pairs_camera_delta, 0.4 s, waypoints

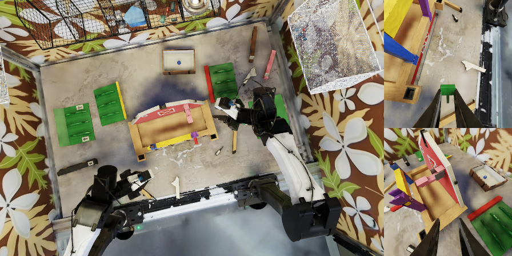R 95 -59 719, -80 -17 58, 32 -93 18, 31. L -175 191 747, 62 -17 77, 44 88 -16, 23. Camera 867, 0 -8 -100

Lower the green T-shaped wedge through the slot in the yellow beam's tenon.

R: position x=+0 y=+0 z=+0 | L: position x=+0 y=-8 z=-34 rotation rx=+8.0 ry=+21.8 rz=-4.1 grip=-23
